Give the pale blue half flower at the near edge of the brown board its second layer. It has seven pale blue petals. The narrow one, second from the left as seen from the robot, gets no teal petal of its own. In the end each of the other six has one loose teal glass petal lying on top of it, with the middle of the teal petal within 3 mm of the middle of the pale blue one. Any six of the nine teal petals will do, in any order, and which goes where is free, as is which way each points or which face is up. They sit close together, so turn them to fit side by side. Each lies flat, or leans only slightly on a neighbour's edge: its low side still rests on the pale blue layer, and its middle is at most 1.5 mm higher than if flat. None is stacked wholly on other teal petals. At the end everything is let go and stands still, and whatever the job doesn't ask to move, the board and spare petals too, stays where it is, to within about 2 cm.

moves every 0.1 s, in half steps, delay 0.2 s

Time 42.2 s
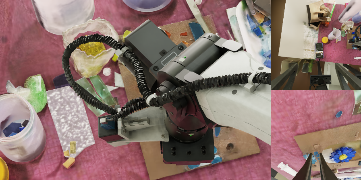C567 R517693307500600500496500600019 L436622263484588545594500535094

R500512502
R500510502
R500510502
R500508502
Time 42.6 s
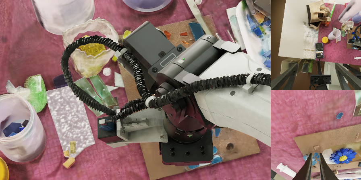C567 R517694307500600500496500600019 L436622263484588545594500535094

R500504502
hold
hold
hold
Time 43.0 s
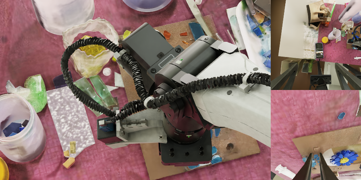C567 R517695308500600500496500600019 L436622263484588545594500535094

R500500500500500500490
R500500500500500500490
R500500500500500500495
hold
hold
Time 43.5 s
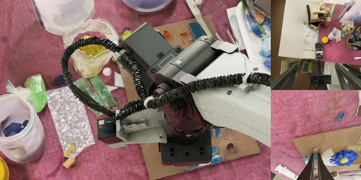C567 R517695308500600500496500600010 L436622263484588545594500535094

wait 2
R500478500
R500458500
R508438496502512500500
R516420492502526500500
R526428486502538500500
R532438486504546502500
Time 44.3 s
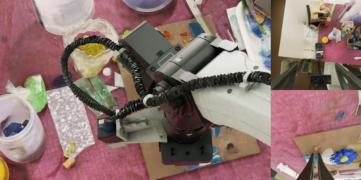C567 R518692306502600498500502600010 L436622263484588545594500535094

R524464490506550502500
R518490488504550500500
R512500494502542500500
R502500504506528502500
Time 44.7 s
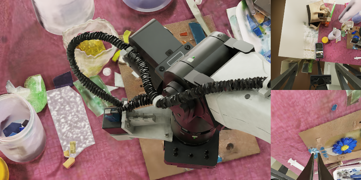C567 R520690304502600498516502599010 L436622263484588545594500535094

R496498510506514504500
R496502508506506504500
R496504508504502502500
R498508506504500502500
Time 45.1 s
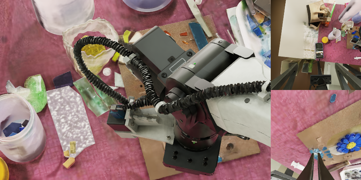C567 R520691304501600499523501597010 L436622263484588545594500535094

R498506506
R498508504502498500500
R498508502
R498508502502496500500
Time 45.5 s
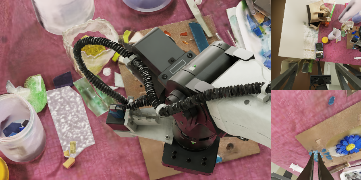C567 R520692304500600499523500597010 L436622263484588545594500535094

R500504502
hold
hold
hold
